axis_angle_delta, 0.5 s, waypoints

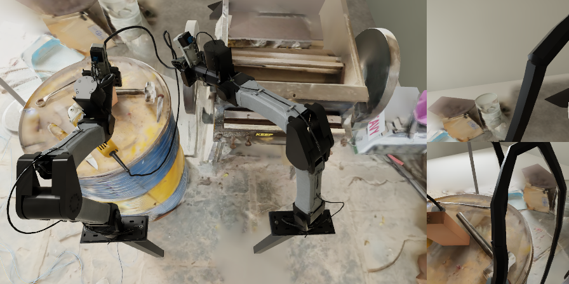R 455 95 292, 58 78 -23, 80 -60 -2, 5. L 456 307 324, 99 5 15, 8 -98 -19, 5. Camera -157 6 880, 48 -3 -88, -4 -100 2

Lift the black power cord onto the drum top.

right position: -0.3 -5.5 -7.7; rotation: -0.78 0.62 -0.06 2.4; gripper: 0.0
left position: -8.0 -10.2 -8.9; rotation: 0.59 0.63 0.50 4.5; gripper: 0.0
